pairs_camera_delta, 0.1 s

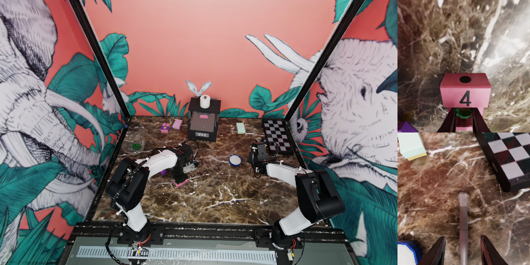R 328 136 938, 25 -5 97, 93 29 -23, 40. L -104 253 880, -1 64 77, 54 65 -54, 21. Camera 863, 1 -64 -77

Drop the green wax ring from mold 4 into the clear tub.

R: position x=+1 y=+30 z=+25 rotation rx=-2.2 ry=-0.2 rz=-1.9 grip=-1 | L: position x=+1 y=-4 z=-3 rotation rx=+0.1 ry=+0.0 rz=+0.0 grip=-21
